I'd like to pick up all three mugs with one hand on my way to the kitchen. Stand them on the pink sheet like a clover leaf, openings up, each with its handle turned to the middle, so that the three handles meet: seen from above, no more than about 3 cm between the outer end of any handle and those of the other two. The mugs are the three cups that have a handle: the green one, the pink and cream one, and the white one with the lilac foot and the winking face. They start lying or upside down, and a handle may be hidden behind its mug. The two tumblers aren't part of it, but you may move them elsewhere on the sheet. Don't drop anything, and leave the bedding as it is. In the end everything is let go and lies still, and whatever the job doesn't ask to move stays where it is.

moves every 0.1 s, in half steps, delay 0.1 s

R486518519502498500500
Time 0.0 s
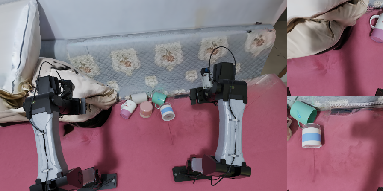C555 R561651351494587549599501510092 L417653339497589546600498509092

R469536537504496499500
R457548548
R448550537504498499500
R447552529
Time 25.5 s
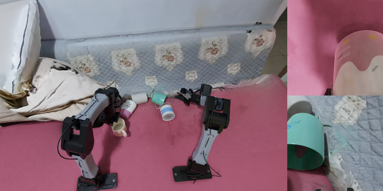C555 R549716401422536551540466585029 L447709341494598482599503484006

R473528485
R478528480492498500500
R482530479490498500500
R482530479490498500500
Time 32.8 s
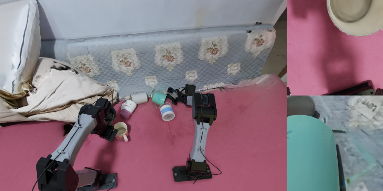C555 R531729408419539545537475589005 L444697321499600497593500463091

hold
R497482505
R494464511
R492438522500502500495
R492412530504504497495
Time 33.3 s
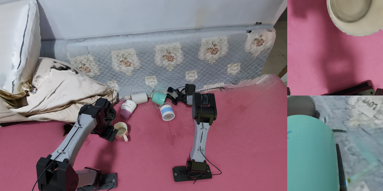C555 R531729408419540543538478590005 L444697321499600497593500463091

R490390531496514493495
R486372529492522489495
R484374520487526486495
R486388511483530485495
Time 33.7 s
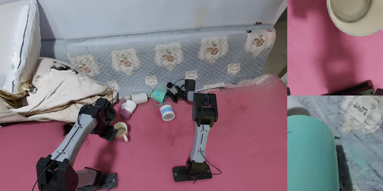C555 R531723409423547543542487590005 L444697321499600497593500463091

R489410496479534486495
R489422488476536484495
R487426478475536487495
R486426472475536487495
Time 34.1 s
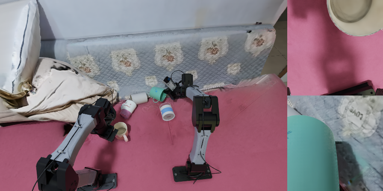C555 R528714405435563542555501584006 L444697321499600497593500463091

R485428466475536487495
R484428462475538487495
R483430455477536488495
R482434451477536488495
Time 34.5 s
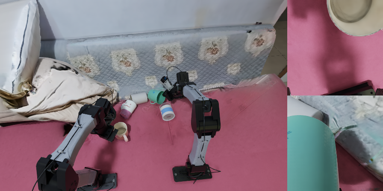C555 R526710395447577534568514572006 L444697321499600497593500463091

R481438445477536488495
R480442441477536488495
R485446466490528492495
R485448466491526494495
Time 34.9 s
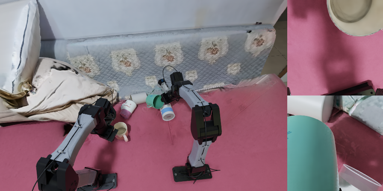C555 R523707383457587524577522559006 L444697321499600497593500463091

R484452452486528493495
R483454458491522494495
R477452456491522494495
R479456445486524493495
